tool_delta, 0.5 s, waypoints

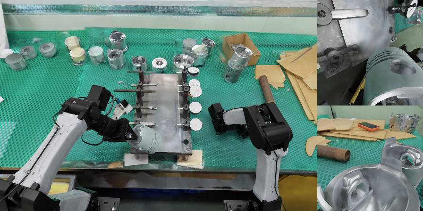R 442 802 448, 96 19 23, 23 -2 -97, 85. L -92 637 291, 67 74 -3, 73 -67 -17, 12. Camera 857, 0 83 56, 100 0 0

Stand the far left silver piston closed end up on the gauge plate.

R524503486504511501510 L510552534467496553488
